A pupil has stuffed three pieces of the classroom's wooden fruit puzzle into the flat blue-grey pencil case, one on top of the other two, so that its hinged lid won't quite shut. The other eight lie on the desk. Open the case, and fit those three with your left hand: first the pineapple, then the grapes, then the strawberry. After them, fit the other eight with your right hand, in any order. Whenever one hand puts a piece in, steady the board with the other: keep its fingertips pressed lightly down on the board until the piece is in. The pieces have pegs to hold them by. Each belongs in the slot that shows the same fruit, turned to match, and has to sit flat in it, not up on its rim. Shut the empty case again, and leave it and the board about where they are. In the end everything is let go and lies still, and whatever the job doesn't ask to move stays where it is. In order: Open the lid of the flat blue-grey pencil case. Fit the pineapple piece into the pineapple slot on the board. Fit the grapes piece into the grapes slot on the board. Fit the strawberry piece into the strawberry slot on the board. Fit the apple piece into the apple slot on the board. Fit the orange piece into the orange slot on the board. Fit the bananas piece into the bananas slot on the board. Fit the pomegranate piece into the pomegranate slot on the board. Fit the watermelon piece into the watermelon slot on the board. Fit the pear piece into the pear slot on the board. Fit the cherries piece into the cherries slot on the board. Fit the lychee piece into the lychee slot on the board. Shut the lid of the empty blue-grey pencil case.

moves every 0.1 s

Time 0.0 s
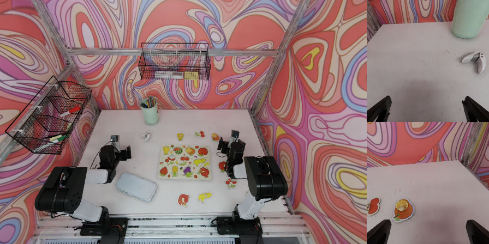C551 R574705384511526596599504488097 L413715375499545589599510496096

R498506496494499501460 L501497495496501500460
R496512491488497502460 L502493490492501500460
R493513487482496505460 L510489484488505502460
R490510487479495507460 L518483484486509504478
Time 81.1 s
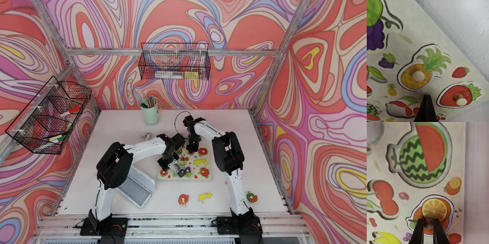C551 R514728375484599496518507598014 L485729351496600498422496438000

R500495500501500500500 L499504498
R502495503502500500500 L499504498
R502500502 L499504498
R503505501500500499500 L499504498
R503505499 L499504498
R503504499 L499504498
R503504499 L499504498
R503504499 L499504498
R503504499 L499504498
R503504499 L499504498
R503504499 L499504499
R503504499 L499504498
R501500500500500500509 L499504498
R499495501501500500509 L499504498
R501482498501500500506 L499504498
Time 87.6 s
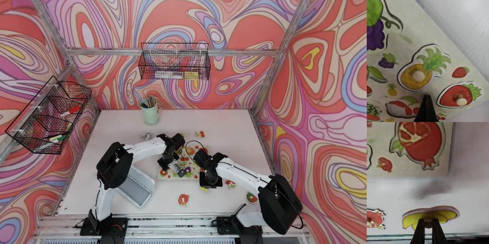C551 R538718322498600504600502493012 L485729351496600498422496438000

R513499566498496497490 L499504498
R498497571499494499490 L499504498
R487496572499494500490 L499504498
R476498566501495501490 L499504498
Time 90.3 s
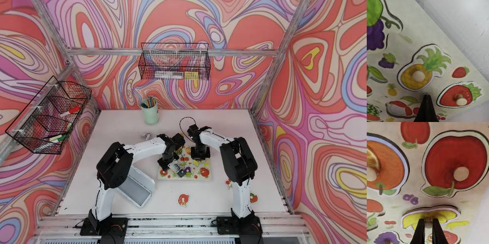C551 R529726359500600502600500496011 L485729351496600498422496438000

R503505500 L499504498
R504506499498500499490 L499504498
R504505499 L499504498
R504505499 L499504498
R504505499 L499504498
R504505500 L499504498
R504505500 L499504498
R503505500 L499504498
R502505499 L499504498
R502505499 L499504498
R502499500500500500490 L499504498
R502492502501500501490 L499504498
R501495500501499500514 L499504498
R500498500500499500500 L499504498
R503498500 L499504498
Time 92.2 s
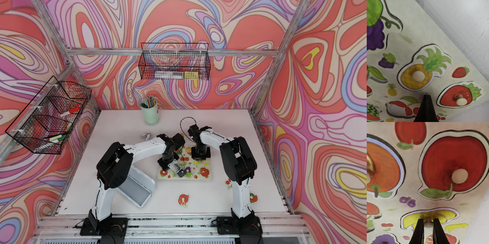C551 R530727359500600501600500496013 L485729351496600498422496438000

R498497499500499500500 L499504498
R498500498 L499504498
R500504497498500499500 L499504498
R500503498 L499504499
R500503498 L499504498
R500503498 L499504498
R500503498 L499504498
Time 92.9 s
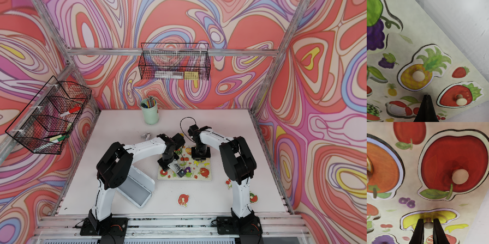C551 R530728359500600500600500496013 L485729351496600498422496438000

R500503498 L499504498
R500503498 L499504498
R500503498 L499504498
R500503498 L499504498
R500500499500500500510 L499504498
R499498501501500500510 L499504498
R500484497500500501506 L499504498
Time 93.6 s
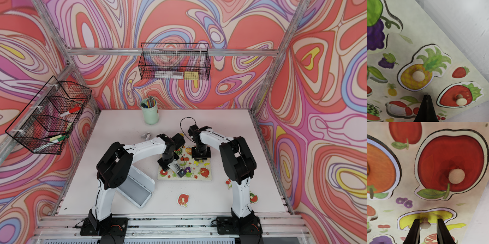C551 R531728359502600500600498496022 L485729351496600498422496438000

R501470493 L499504498
R502452492503496503500 L499504498
R504435492508492505500 L499504498
R507435484512482508513 L499504498
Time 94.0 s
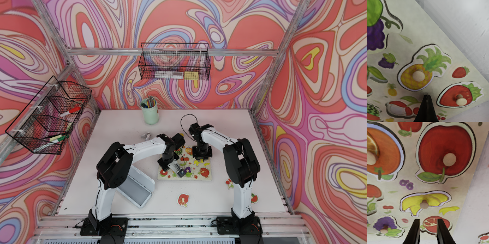C551 R531719357499600501600501500025 L485729351496600498422496438000

R510443475513473509513 L499504498
R514468454510465507507 L499504498
R515487442507460505500 L499504498
R506498435506458505500 L499504498
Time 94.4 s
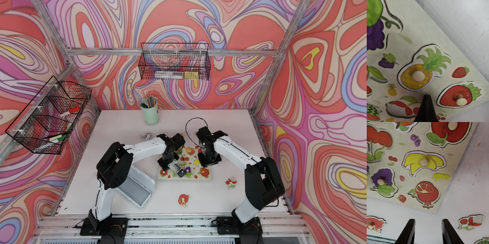C551 R537710341493599507595505530035 L485729351496600498422496438000

R494498435508456506500 L499504499
R472498440510454508500 L499504498
R456498444510454509500 L499504498
R434498454511452512500 L499504498
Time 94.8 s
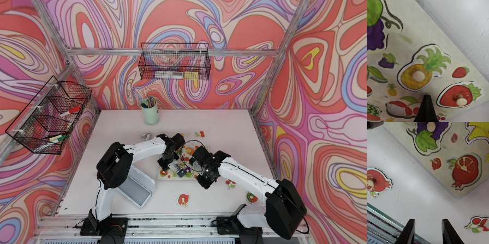C551 R528712320485599507570506572035 L485729351496600498422496438000

R420499461512451515500 L499504498
R425508472511455514500 L499504498
R435518478509459511500 L499504498
R459529488506472507500 L499504498
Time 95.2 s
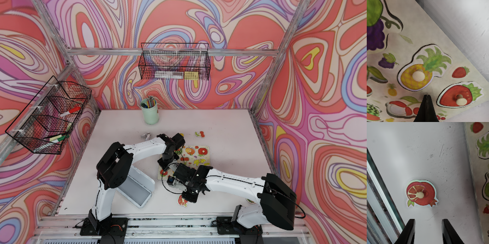C551 R507717309475597503529504596035 L485729351496600498422496438000

R476533494504482506500 L499504498
R488525498503491505500 L499504498
R492516500502495505500 L499504498
R490503501502497506500 L499504498
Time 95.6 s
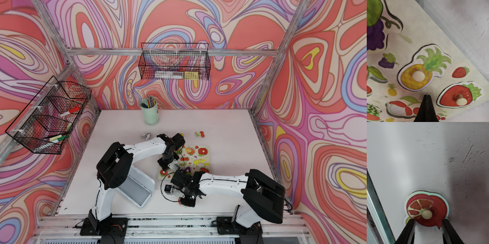C551 R506727307476597501520503598035 L485729351496600498422496438000

R490498501502497506500 L499504498
R492496500501498505500 L499504498
R494496499501498504500 L499504498
R496496499501498503500 L499504498
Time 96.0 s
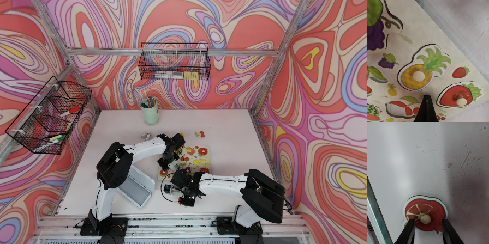C551 R504727308474597502519503598035 L485729351496600498422496438000

R496496498500498503500 L499504498
R497496498500498503500 L499504498
R497496499 L499504498
R498496499 L499504498
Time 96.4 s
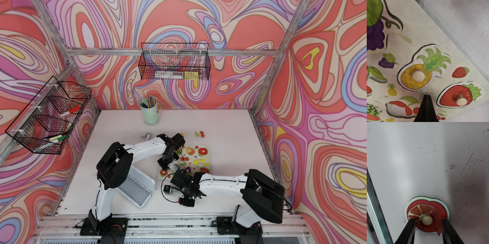C551 R504727307473596502517503598035 L485729351496600498422496438000

R498496500 L499504498
R498497500 L499504498
L499504498
L499504498
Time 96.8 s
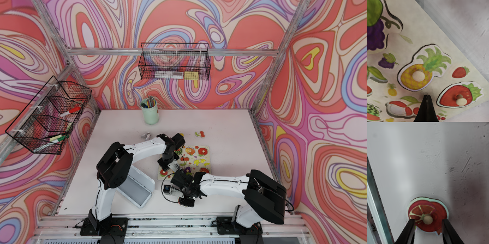C551 R503726307472596502517503599035 L485729351496600498422496438000

L499504498
L499504498
R500502500500501500490 L499504498
R499503500500501499490 L499504498
R501508499499501497489 L499504498
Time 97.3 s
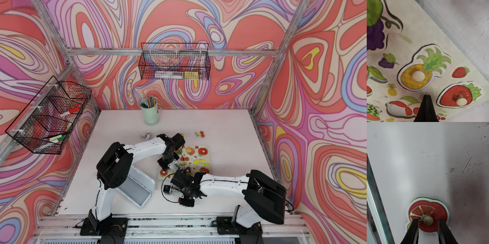C551 R503726307471596502517503599025 L485729351496600498422496438000

R503513499498501495494 L499504498
R503512500498501496494 L499504498
R503509500498501497500 L499504498
R501503501499501499481 L499504498
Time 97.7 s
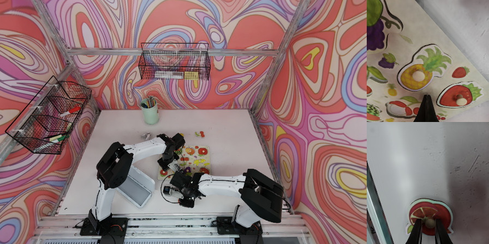C551 R503728306473596501516504599015 L485729351496600498422496438000

R500501502500501499482 L499504498
R506490500500501498488 L499504498
R510477499501502498488 L499504498
R517464502502509499488 L499504498
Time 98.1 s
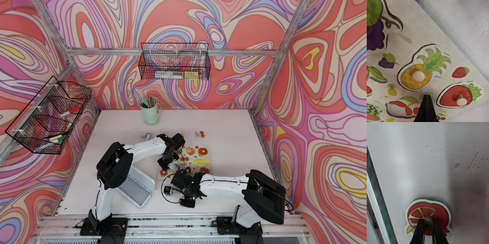C551 R505725306473596501517504599012 L485729351496600498422496438000

R520455507505517501490 L499504498
R538468508503535500490 L499504498
R557485507501551498490 L499504498
R573502515497563497490 L499504498
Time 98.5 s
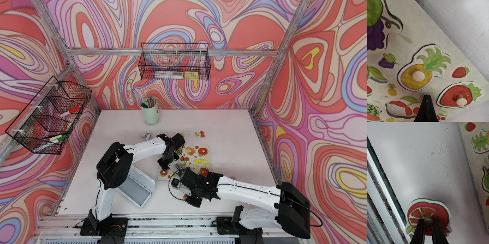C551 R514714307468594512544503590012 L485729351496600498422496438000

R581513524495571495490 L499504498
R568510544497572496490 L499504498
R554506556499568497490 L499504498
R533503563499564497490 L499504498
